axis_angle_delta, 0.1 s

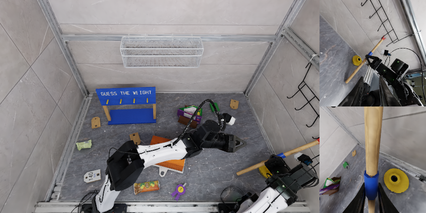R 187 -464 154, 79 -39 -47, -60 -62 -50, 22. L 211 -273 260, 5 -97 -22, -59 -21 78, 31. Camera -121 65 891, 64 -1 -77, -1 -100 1

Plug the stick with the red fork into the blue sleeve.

right position: 0.0 -0.2 0.2; rotation: -0.92 -0.12 -0.38 0.9; gripper: 0.0
left position: -0.2 -0.1 0.0; rotation: 0.32 0.57 -0.76 0.4; gripper: 3.1
